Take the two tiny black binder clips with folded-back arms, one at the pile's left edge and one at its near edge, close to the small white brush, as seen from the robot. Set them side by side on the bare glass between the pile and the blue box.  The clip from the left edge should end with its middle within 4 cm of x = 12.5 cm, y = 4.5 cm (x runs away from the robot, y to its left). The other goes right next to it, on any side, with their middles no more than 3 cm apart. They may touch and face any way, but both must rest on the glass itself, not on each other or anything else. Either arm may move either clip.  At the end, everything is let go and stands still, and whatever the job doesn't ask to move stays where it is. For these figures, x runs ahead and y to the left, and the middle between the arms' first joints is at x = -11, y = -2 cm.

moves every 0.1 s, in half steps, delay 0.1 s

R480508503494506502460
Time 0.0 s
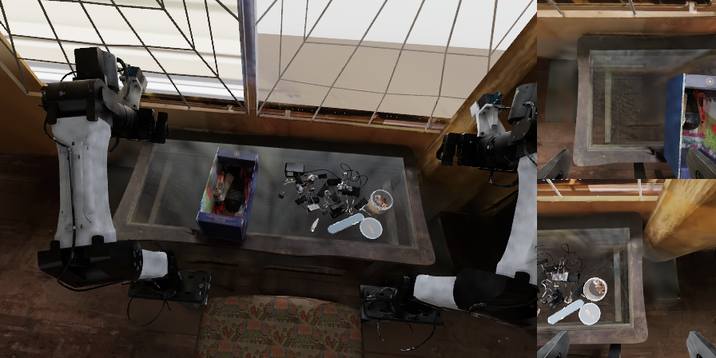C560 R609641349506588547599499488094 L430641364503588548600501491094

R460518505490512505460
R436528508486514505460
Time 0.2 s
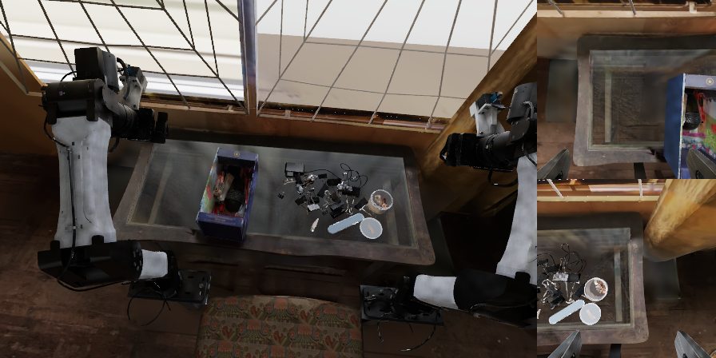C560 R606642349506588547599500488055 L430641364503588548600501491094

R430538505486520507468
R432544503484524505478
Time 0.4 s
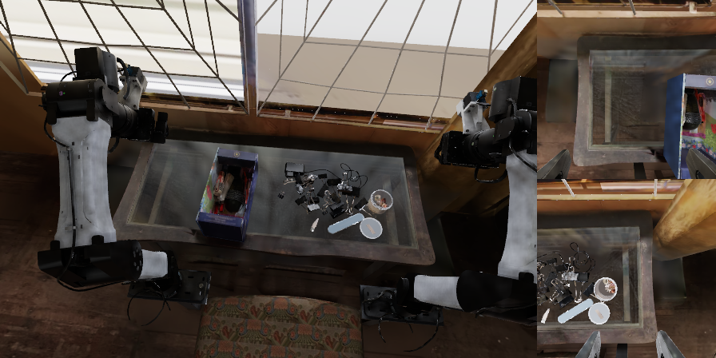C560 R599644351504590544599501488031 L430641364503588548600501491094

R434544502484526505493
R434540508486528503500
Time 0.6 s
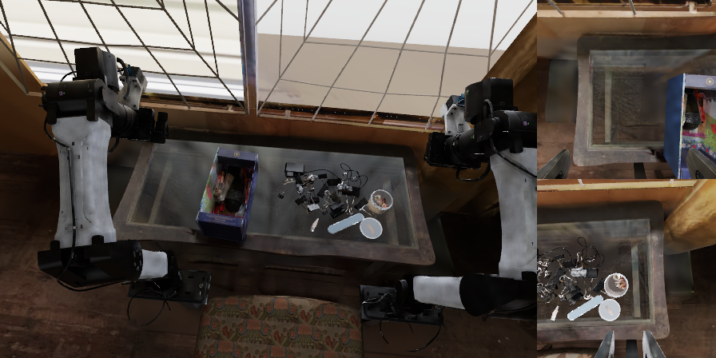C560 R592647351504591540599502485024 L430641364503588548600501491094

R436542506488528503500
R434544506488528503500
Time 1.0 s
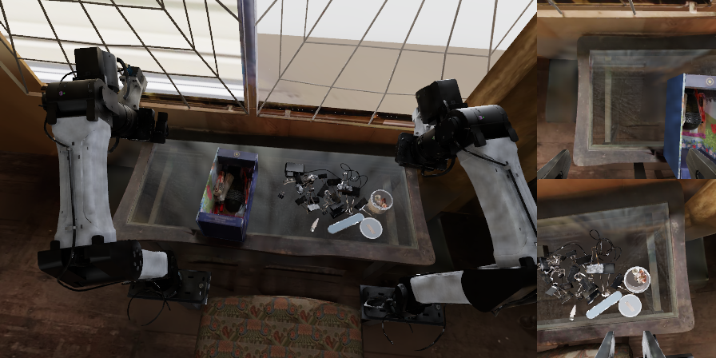C560 R579653352505594534597503477024 L430641364503588548600501491094

R435542510488526501500
R433540511490526501500
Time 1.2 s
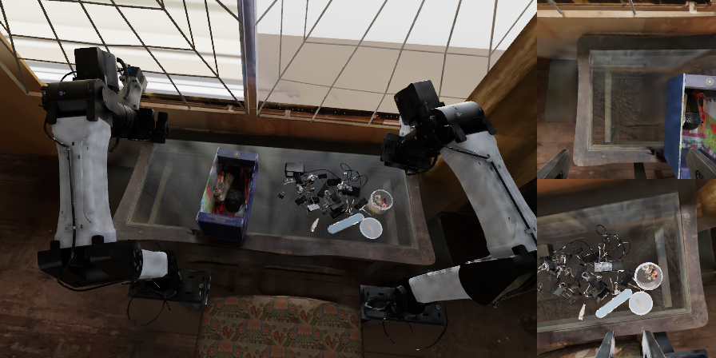C560 R573657353505595529596503473024 L430641364503588548600501491094

R433536511492524501500
R433532512494524502500
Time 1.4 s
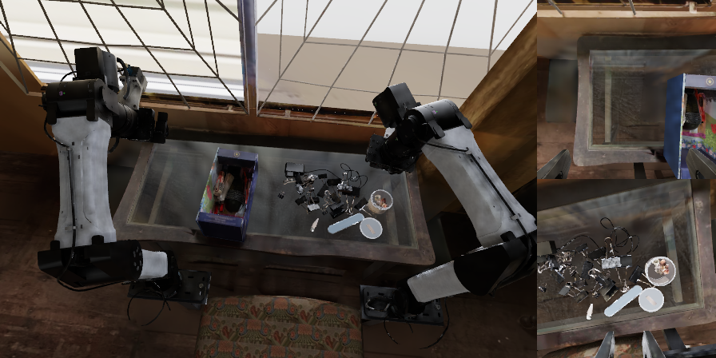C560 R567661354506597525595502470024 L430641364503588548600501491094

R433530512494524502500
R433530512494522502500
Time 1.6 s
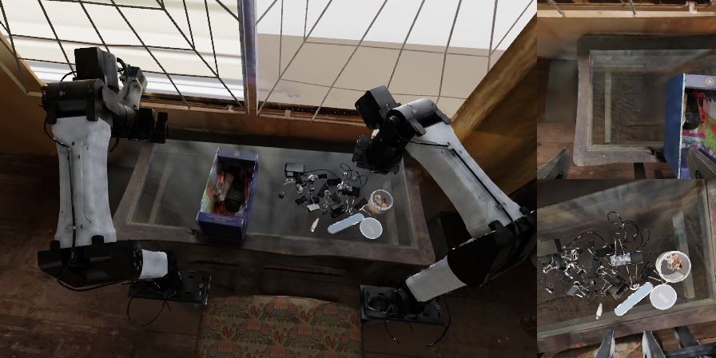C560 R561664355506597523594503466024 L430641364503588548600501491094

R431534511492522503500
R431536511492522503500
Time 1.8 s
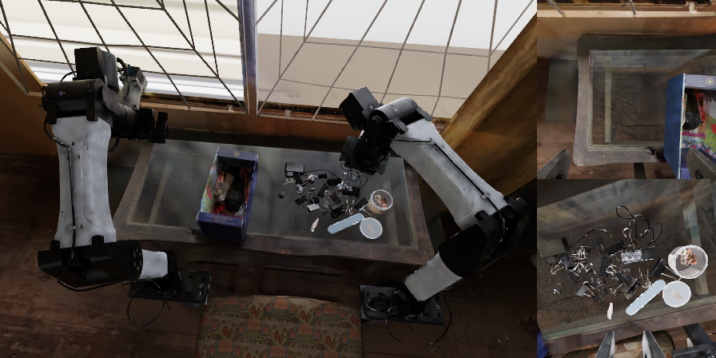C560 R555667356506598521592503462024 L430641364503588548600501491094

R430538509490522503500
R428540507490520503500
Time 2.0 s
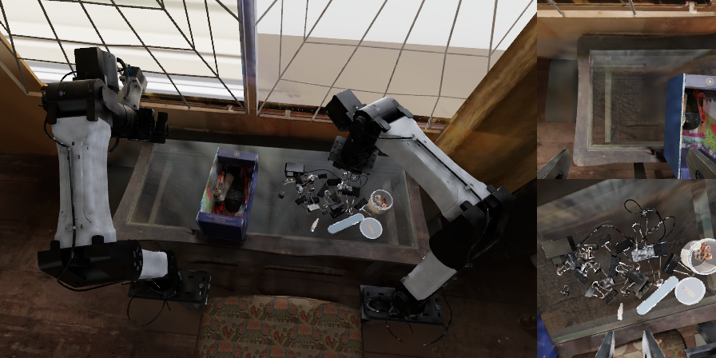C560 R549670357506598519591503458024 L430641364503588548600501491094

R426542505488520503500
R428542503488518503500
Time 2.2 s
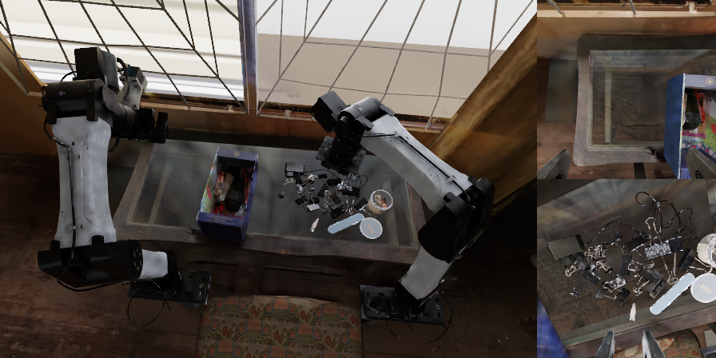C560 R542674359505598517589503455024 L430641364503588548600501491094

R428546503488518505500
R430548501486518503500
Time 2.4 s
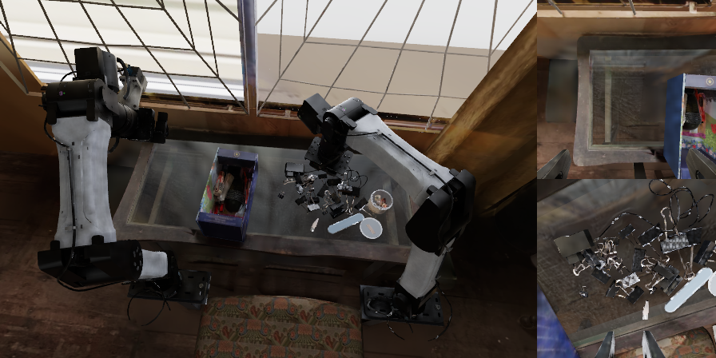C560 R536678360505599514588503452024 L430641364503588548600501491094

R432550501486518503500
R432554501486518503500
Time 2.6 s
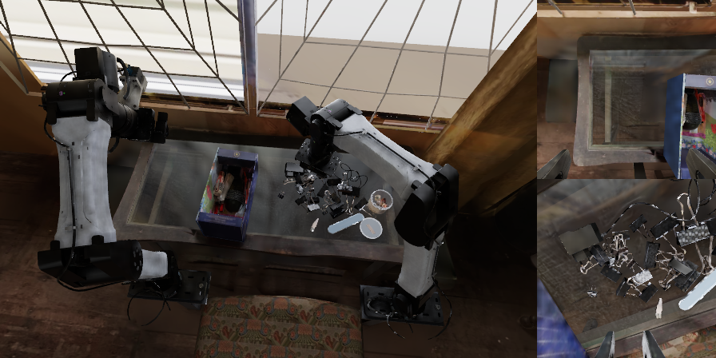C560 R530682361504599511586503448024 L430641364503588548600501491094

R438558496486518503500
R440558496486518503500
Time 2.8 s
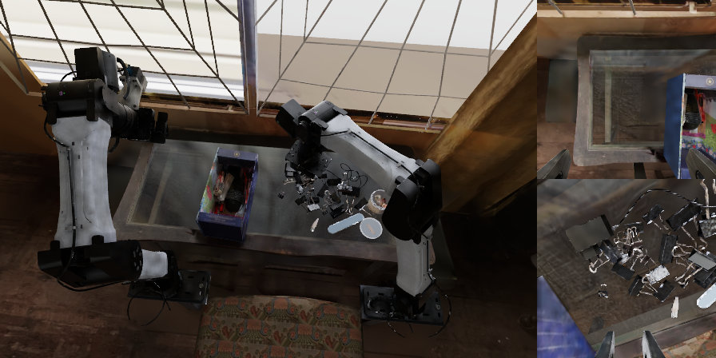C560 R525686361503600508584502445024 L430641364503588548600501491094

R448566497486518503500
R458568497486516503500
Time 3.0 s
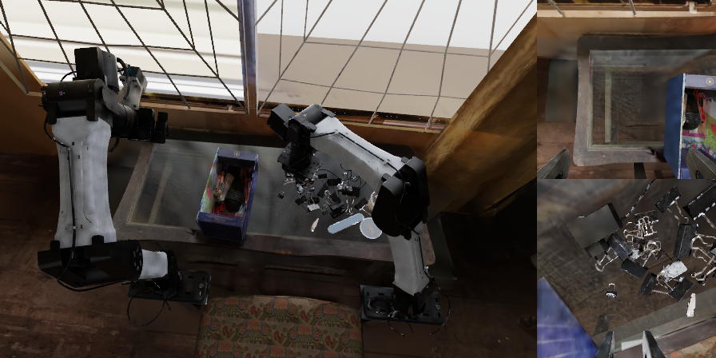C560 R520691362501600506581502442024 L430641364503588548600501491094

R470564494486514501500
R476554494488512501500
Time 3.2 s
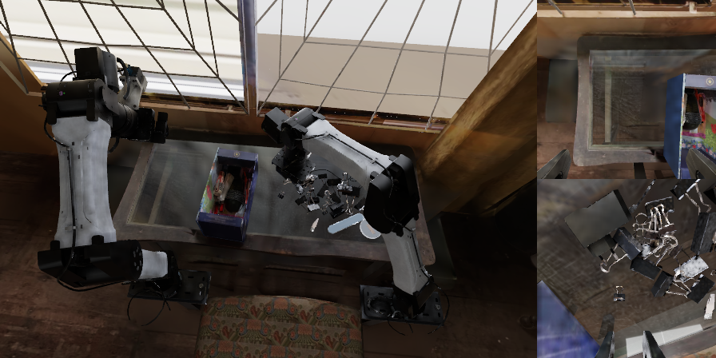C560 R517697362501600503579501439024 L430641364503588548600501491094

R481534491492508501500
R487528491496504498500
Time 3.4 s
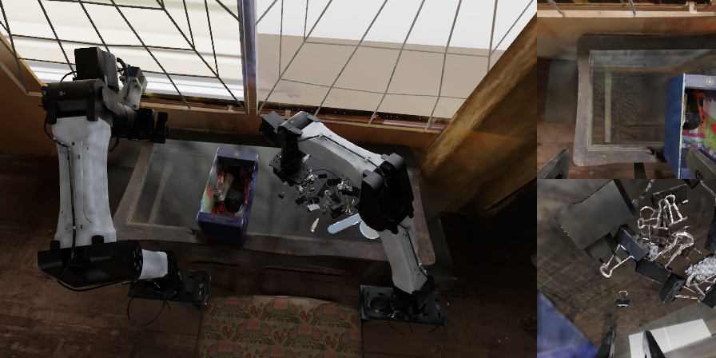C560 R516700363500600501578501437024 L430641364503588548600501491094

R493526492
R497532490496502496500
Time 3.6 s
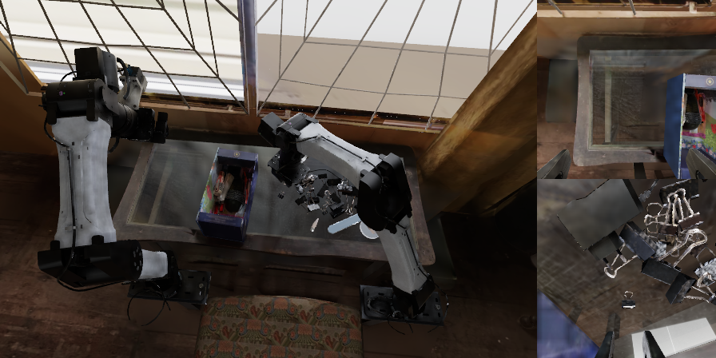C560 R514700363498600502577503437024 L430641364503588548600501491094

R503538488494500494500
R505540486491500493500
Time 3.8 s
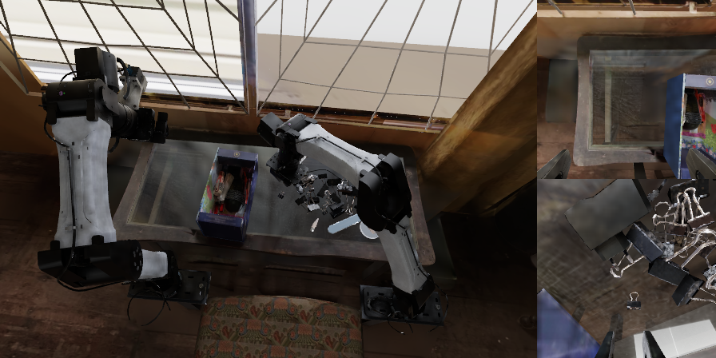C560 R514702364498600503577504437024 L430641364503588548600501491094

R505540486491500493500
R507538485491500493500
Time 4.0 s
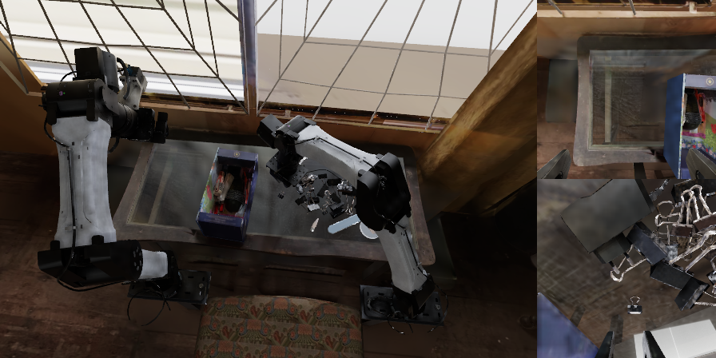C560 R514704364497600503577504437024 L430641364503588548600501491094

R507536484491500493500
R509530483491500493500
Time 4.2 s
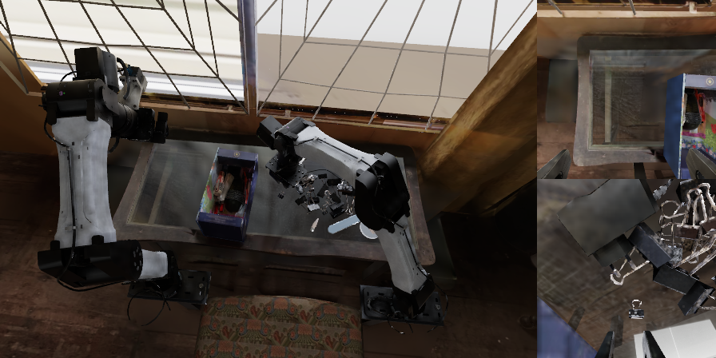C560 R513705364497600503577504437024 L430641364503588548600501491094

R509524483491500493500
R511520483491500493500
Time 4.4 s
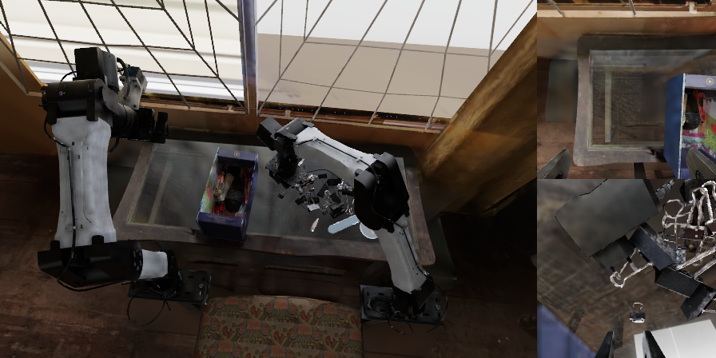C560 R513706364497600503577504437024 L430641364503588548600501491094

R511520483491500493500
R511520481491500491500
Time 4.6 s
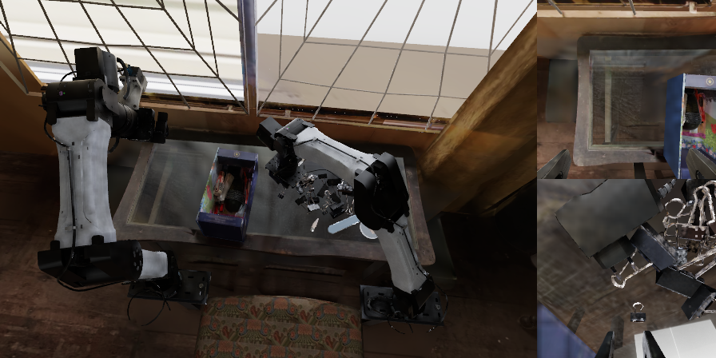C560 R513706364497600503577504437024 L430641364503588548600501491094

R511520481491500491500
R513520481491500491500
R513518481491500491500
R513516481493500490500
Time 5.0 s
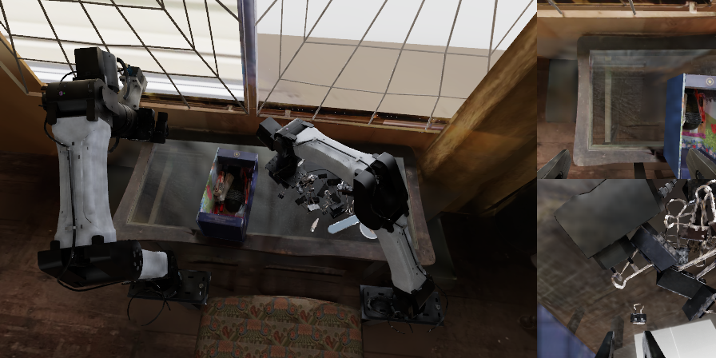C560 R513706364497600503577504437024 L430641364503588548600501491094

R511516481493500490500
R511516481491500491500
R511516483493500490500
R511516481493500490500
R511516483493500492500
R513516483493500490500
R513516481493500490500
R513514481491500491500
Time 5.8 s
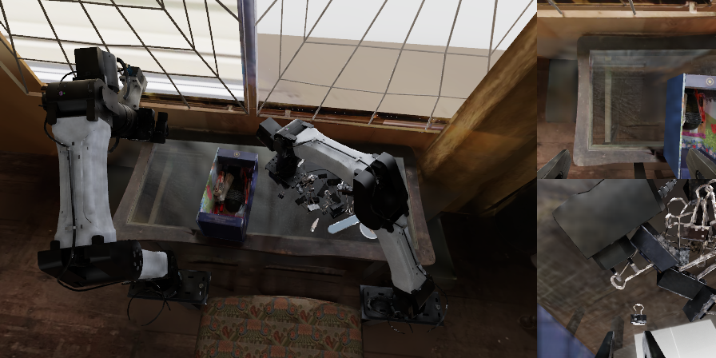C560 R513706364497600502577504436024 L430641364503588548600501491094

R513514483491500491500
R513514483493500490500
R511514481493500490500
R513514483493500490500
R513514483491500491500
R513514483493500490500
R513514483493500490500
R513514483493500490500
R511518479493500490500
R508524475491500491500
R506526474493500492500
R505526478493500492500
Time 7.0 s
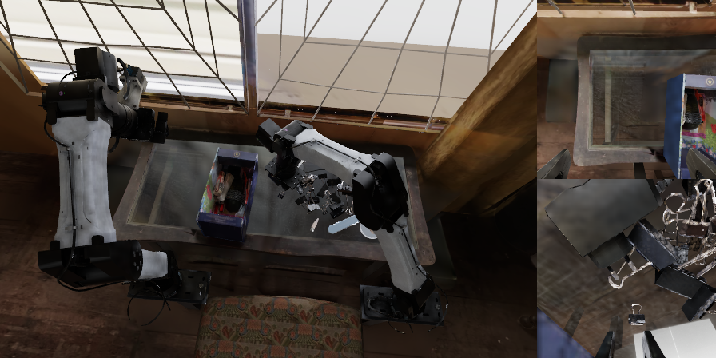C560 R513708363498600501577502437024 L430641364503588548600501491094

R505520484496500494500
R503512490
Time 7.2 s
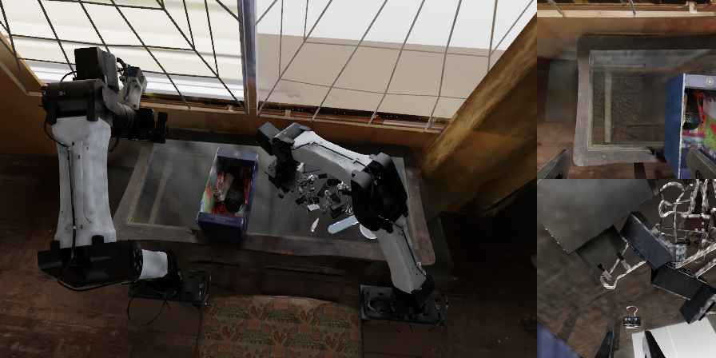C560 R513709362499600501577502437024 L430641364503588548600501491094

R505510490496500494500
R507510489496500494500
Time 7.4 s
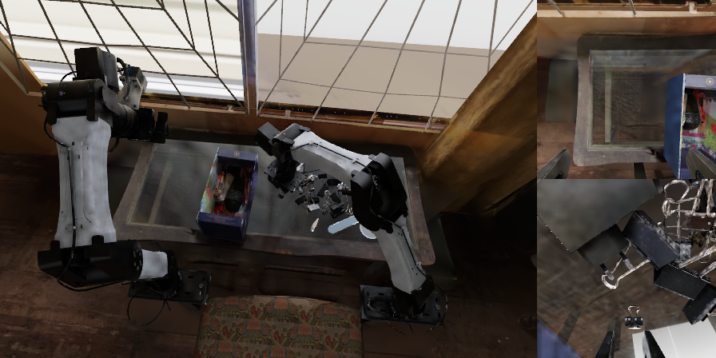C560 R513709362498600501577502437024 L430641364503588548600501491094

R507508489496500494500
R507508489496500494500
R507508489496500494500
R507508489496500494500
R507508489496500494500
R507508489496500494500
R505508490496500494500
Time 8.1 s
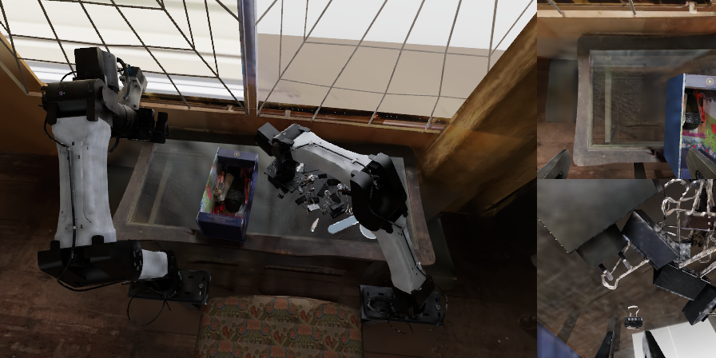C560 R513710361499600500577501437024 L430641364503588548600501491094

R506504494
R504500498
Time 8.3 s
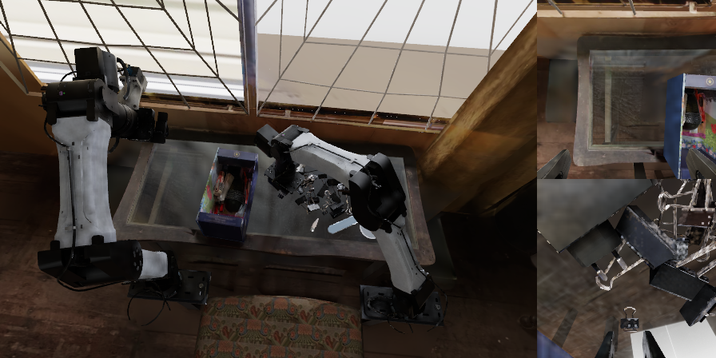C560 R513711360501600499577499437024 L430641364503588548600501491094

R502496502
R502496502
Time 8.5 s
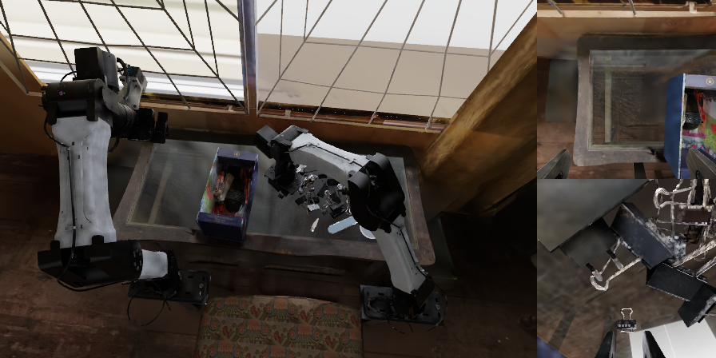C560 R513711360501600498577498437024 L430641364503588548600501491094

R500496502
R500496504
R500496504
R500496504
R500496504
R500496504
R500496504
R500496504
R500496504
R500496504
R500496502
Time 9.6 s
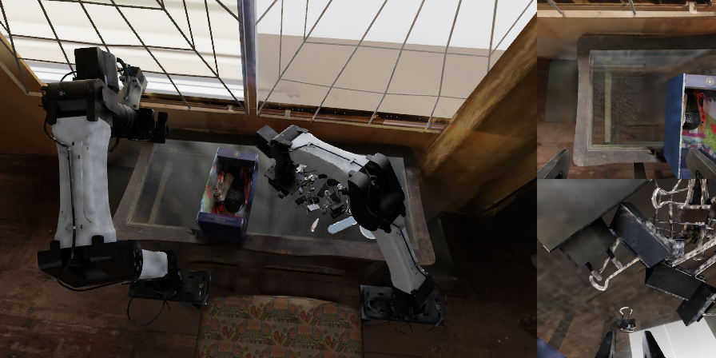C560 R513710360501600498577498437024 L430641364503588548600501491094

R500502504
R501506508
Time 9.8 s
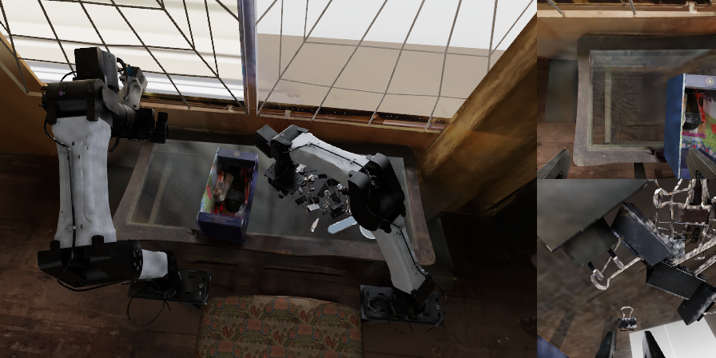C560 R513710360501600498577498437024 L430641364503588548600501491094

R501510508
R501514508
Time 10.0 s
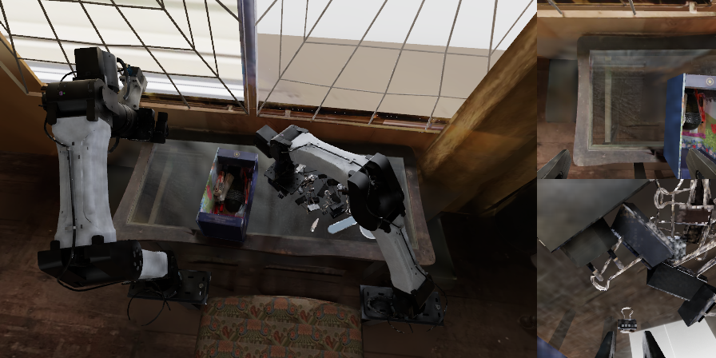C560 R513711360501600498577498437024 L430641364503588548600501491094

R500510506
R498510506
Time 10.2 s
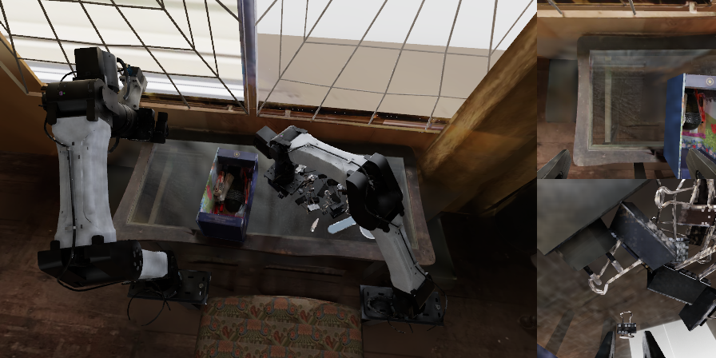C560 R513712360502600498577497437024 L430641364503588548600501491094

R500508506
R500508504
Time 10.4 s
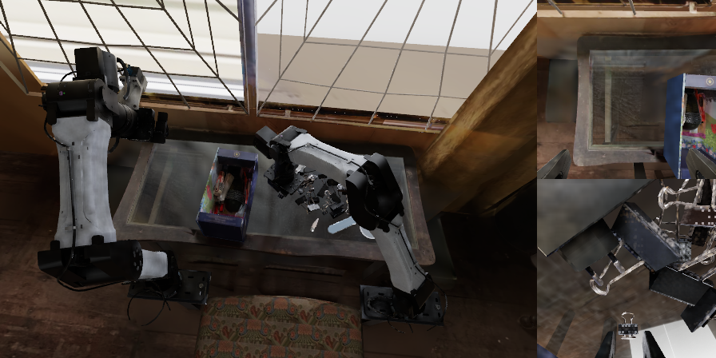C560 R513712361501600498577498437024 L430641364503588548600501491094

R502508504
R502508502
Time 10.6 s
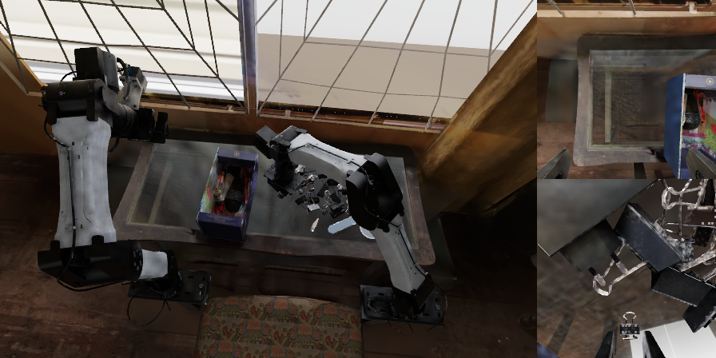C560 R513712361501600499577498437024 L430641364503588548600501491094

R502508502
R502508502
R502508502
R502508502
R502506502
R502504502
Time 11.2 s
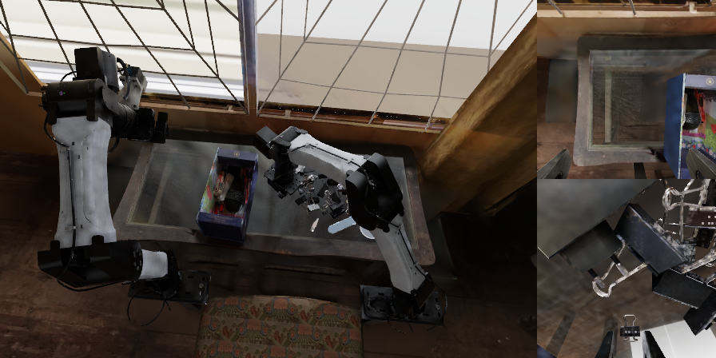C560 R513713361501600499577498437024 L430641364503588548600501491094

hold
hold
